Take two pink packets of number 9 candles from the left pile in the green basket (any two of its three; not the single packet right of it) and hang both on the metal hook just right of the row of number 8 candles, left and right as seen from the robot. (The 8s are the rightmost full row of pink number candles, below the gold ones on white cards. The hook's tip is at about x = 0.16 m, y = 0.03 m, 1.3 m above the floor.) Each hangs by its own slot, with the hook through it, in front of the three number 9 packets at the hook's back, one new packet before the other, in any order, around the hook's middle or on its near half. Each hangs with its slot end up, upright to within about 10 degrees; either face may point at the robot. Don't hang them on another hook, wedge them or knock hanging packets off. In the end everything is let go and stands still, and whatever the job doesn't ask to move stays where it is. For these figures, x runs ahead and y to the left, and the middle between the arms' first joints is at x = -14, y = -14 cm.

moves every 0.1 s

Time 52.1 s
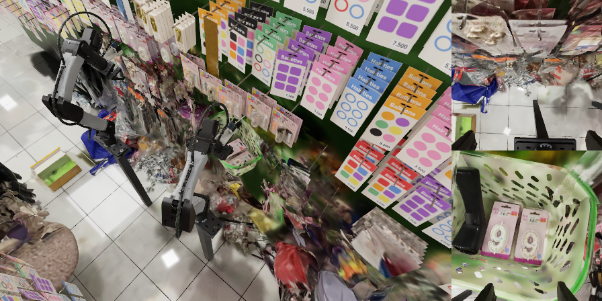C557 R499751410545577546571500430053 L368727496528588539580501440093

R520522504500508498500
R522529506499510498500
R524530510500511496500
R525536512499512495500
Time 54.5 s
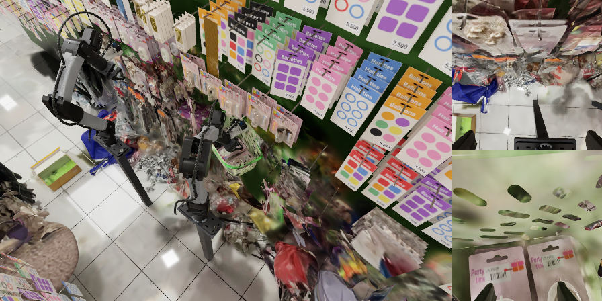C557 R513782435564574521541491409053 L368727496528588539580501440093

R490513505500499507500
R489512504500498508500
R488513503499498509500
R487513503499497509500
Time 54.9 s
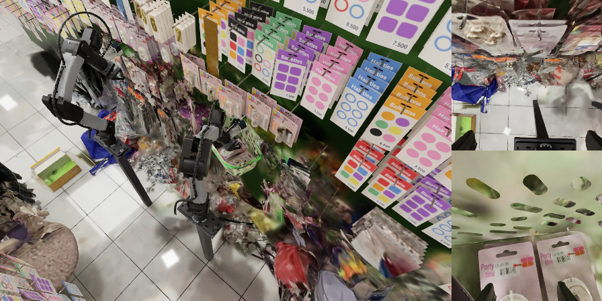C557 R512782437560577523542494410053 L368727496528588539580501440093

R488513501498498509500
R490513499497498507500
R493511498497499505500
R494510497497499504500
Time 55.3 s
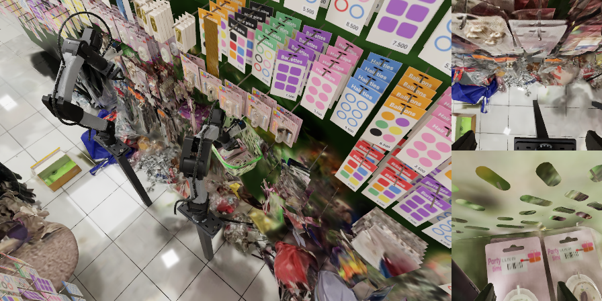C557 R510783438556579525544497410053 L368727496528588539580501440093

R495510496497500503500
R496510496497500503500
R496510496497500503500
R496510496497500503500
R496510496497500503500
R496509496497500503500
R496509496497500503500
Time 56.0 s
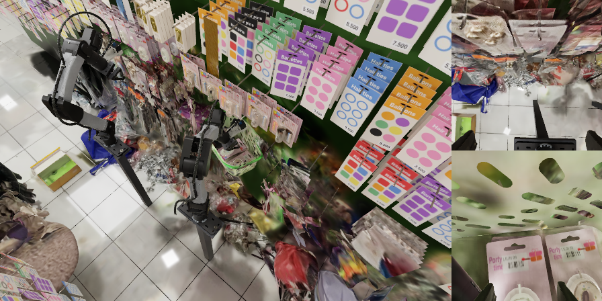C557 R510784438555580525544498410053 L368727496528588539580501440093

R497509496497500502500
R497508496497500502500
R497508496497500502500
R497508495497500502500
R497507495497500502500
R497507496497500502500
R497507495497500502500
R497507495497500502500
R497507495497500502500
R498507495497500502500
R498507495497500501500
R498507496497500501500
R498507496497500501500
R498507496497500501500
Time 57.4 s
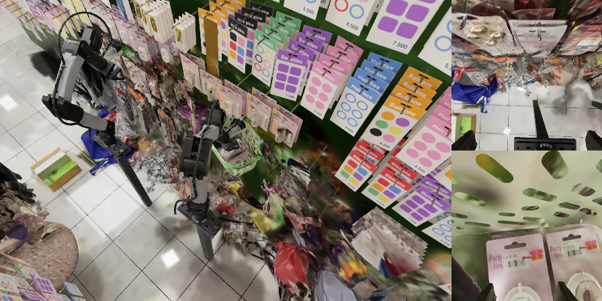C557 R509784438554580525545497411053 L368727496528588539580501440093

R498506496
R498505496
R498505496
R499504497
